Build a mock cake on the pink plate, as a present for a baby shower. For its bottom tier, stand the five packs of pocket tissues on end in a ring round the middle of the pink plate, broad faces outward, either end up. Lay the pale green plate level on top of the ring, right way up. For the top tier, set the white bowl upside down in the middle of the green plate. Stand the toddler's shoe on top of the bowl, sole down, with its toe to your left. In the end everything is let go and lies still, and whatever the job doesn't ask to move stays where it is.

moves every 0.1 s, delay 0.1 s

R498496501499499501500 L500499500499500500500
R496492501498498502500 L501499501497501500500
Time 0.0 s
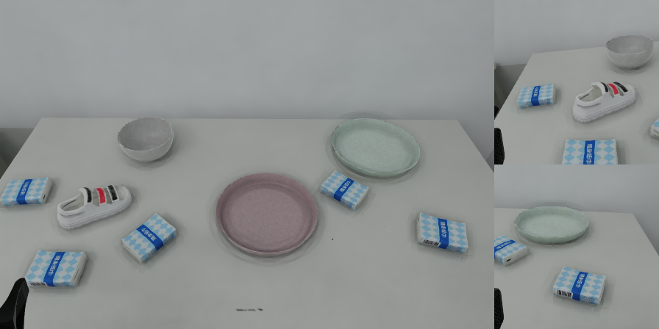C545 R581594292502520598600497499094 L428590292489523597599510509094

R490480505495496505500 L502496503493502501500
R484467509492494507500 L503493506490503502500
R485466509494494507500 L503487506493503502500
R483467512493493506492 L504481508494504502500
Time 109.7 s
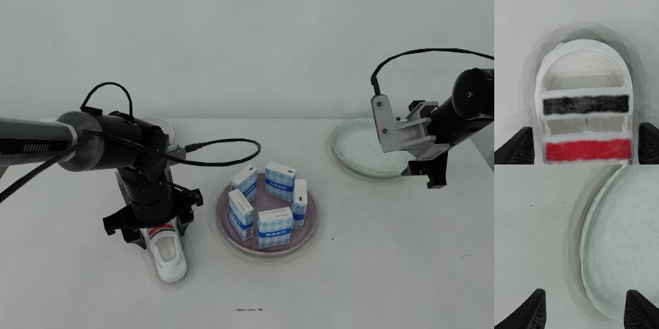C545 R571611364497591541496459591046 L464628332497600507591500541079

L500506498499500500515
L500505498
L499504498
L500499499
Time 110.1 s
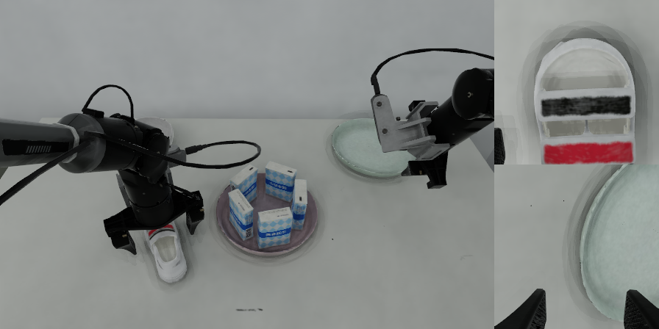C545 R571611364497591541496459591046 L464629332497600507591500541093

L500495499
L500484499
L500473498
L501462499
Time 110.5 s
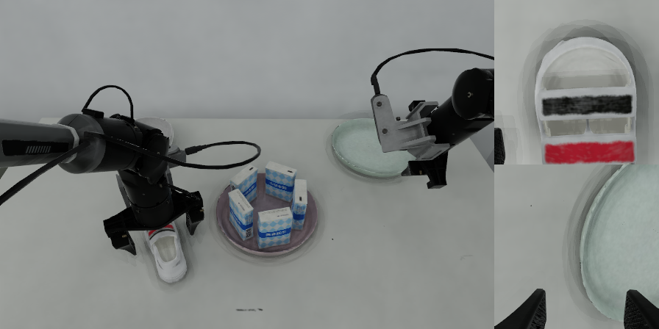C545 R571611364497591541496459591046 L464627332496600507591501541093

L501456499
L501460502500496496500
L500466505499493493500
L498475511499487489495
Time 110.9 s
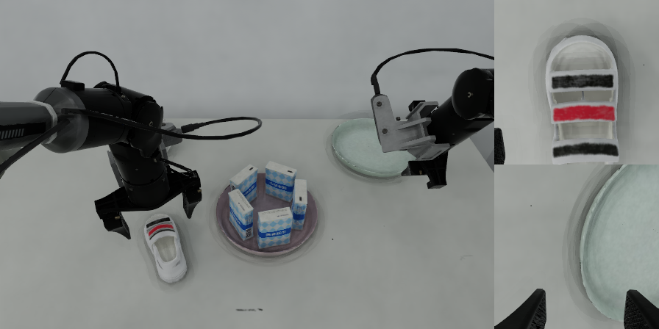C545 R571611364497591541496459591046 L465615333499600507590498543093

L496480516499484486495
L496483518499481484493
L497484519499480483495
L498485519498480483494
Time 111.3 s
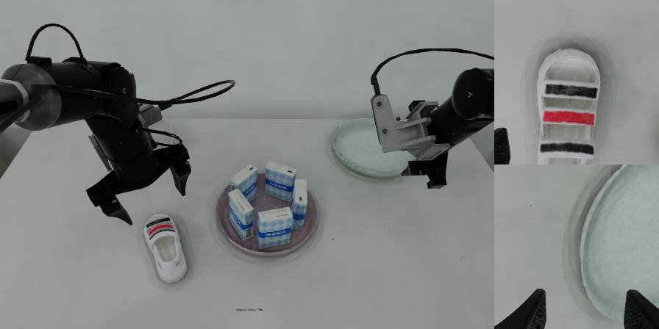C545 R571611364497591541496459591046 L463611338512599508579486560085

L498486519498480483500
L499486520498480483494
L499485520498479482495
L499485521498479482493
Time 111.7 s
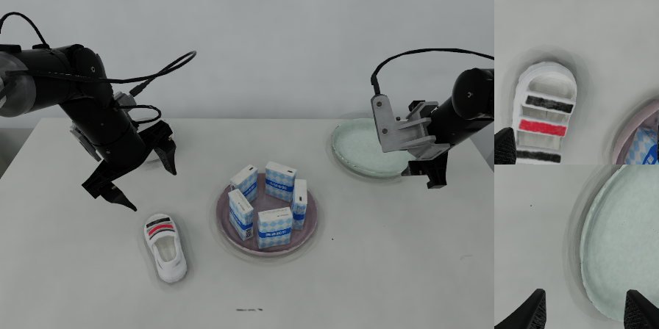C545 R571611364497591541496459591046 L462608344526596510561476576078

L500484521499479481495
L500483521499479481494
L501482522499479481500
L501483524500479481494
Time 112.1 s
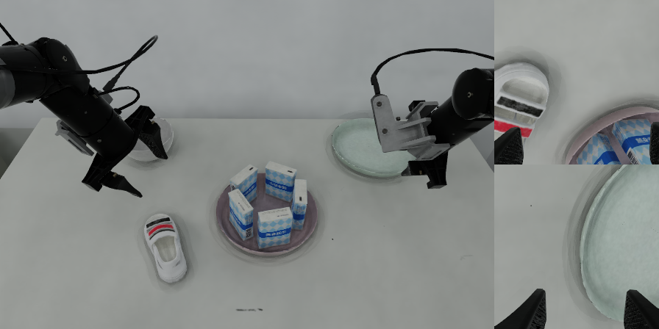C545 R571611364497591541496459591046 L460606350538591514538470588071

L501484525501478481500
L500486526501477482494
L500488526501477482495
L500490526501477482494
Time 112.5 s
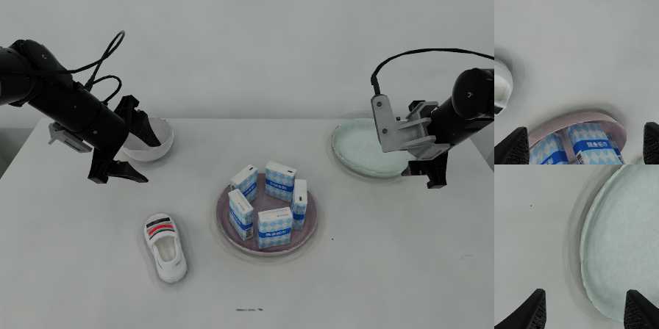C545 R571611364497591541496459591046 L459605357547585523512468594063

L499491525501476482500
L499492524500476482494
L498491524500476482495
L498490525500476481493
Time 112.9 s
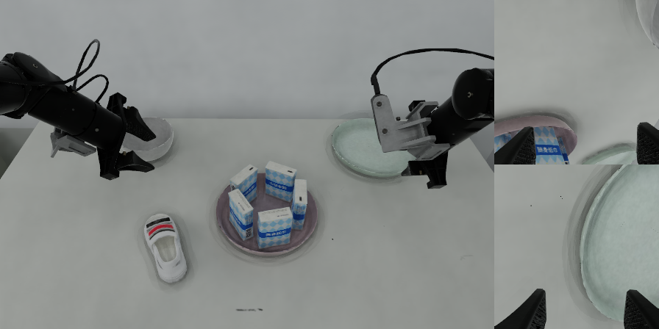C545 R571611364497591541496459591046 L458606364551579534485469594056

L498490525501476481495
L498489525501475481494
L497489525501475481500
L498487518501482486500
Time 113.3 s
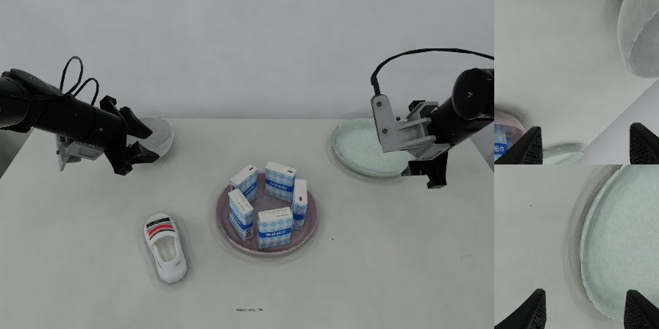C545 R571611364497591541496459591046 L457608370552571547459473587049

L498487517501484486495
L498486516501485487500
L498486516501485486500
L499486513501488489500
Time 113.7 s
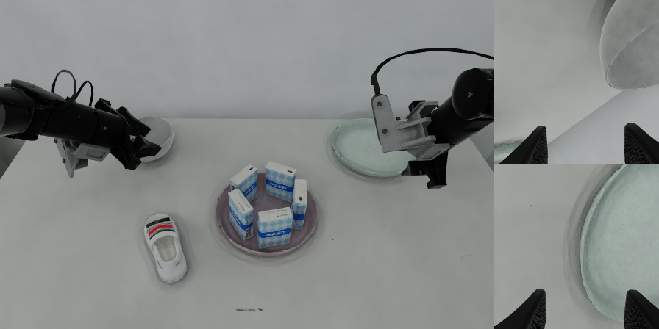C545 R571611364497591541496459591046 L456609374551568554444478580044

L499486512501489489500
L499486512501489489500
L499485513501488488500
L499485511502489489500
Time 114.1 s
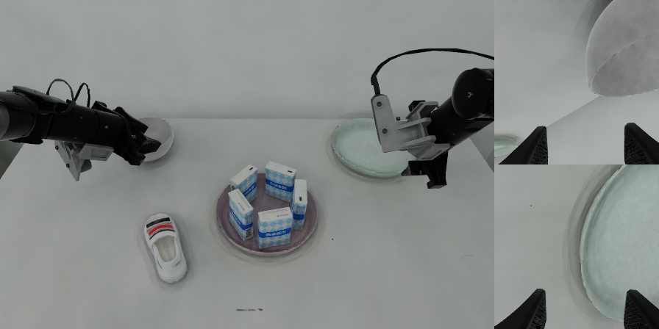C545 R571611364497591541496459591046 L454609377548565558435482574044

L500484510502491490500
L500484509502492492500
L501484507502495493500
L502483505502496494500
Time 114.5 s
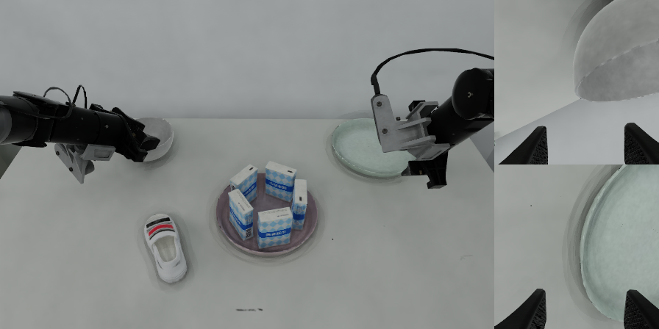C545 R571611364497591541496459591046 L453610379546564562429484569044

L504483504502498494500
L504483504502498494500
L504483504503498494500
L504484503503499495500
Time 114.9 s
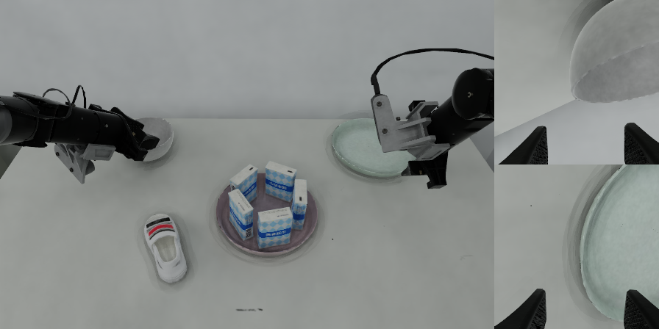C545 R571611364497591541496459591046 L453609379546563563427486567044

L503487502502500497500
L502490501
L502493501
L501495501
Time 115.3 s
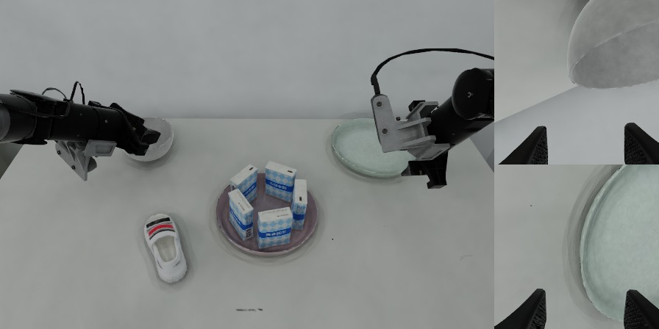C545 R571611364497591541496459591046 L454607380547561564426488566044

L500498500
hold
hold
hold
R500502501 L500502501
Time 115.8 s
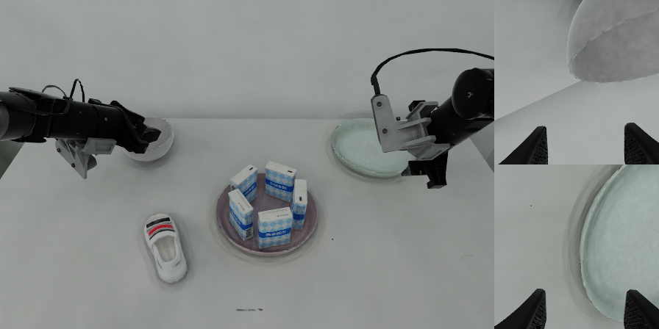C545 R571611364497591541496459591046 L454606380547561564427487567044

R500504502 L501504502
R500512506 L503511504
R499519510 L505519507
R499529515 L508529510
R499533517 L509535512
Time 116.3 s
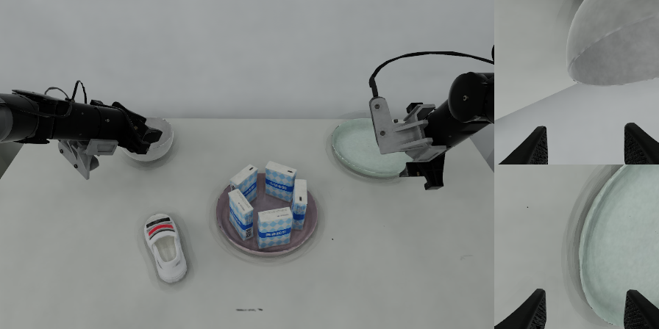C545 R571615366497591541496459591046 L455609382548560564427488567044

R499533517501500500492 L509534511
R499531516501500500492 L508531510
R498524514501499500487 L506523508
R498519511501499500491 L505517506
